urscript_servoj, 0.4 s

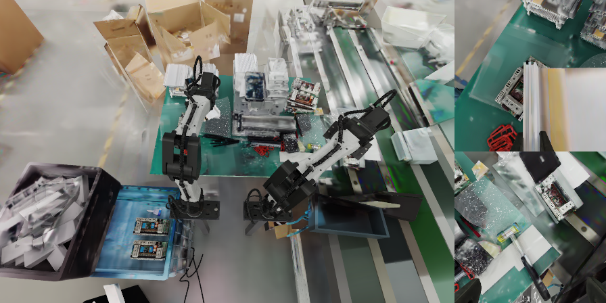R joints -53 76 79 -59 -6 -9, 215 -410 240, 41 -38 -83, -68 -74 0, 94. L joints -8 94 80 -49 -27 -32, 397 176 176, 46 39 -80, 53 -84 -11, 14. Camera -185 36 905, 46 -1 -89, 2 -100 2
servoj([-0.9168, 1.3324, 1.3716, -1.0289, -0.1007, -0.1494]) # right
rq_move(0) # right
servoj([-0.1335, 1.6374, 1.3890, -0.8595, -0.4641, -0.5500]) # left
rq_move(218) # left

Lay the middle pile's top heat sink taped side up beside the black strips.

servoj([-0.0566, 1.3461, 1.0762, -0.5232, -0.0217, -0.0139]) # left
rq_move(255) # left
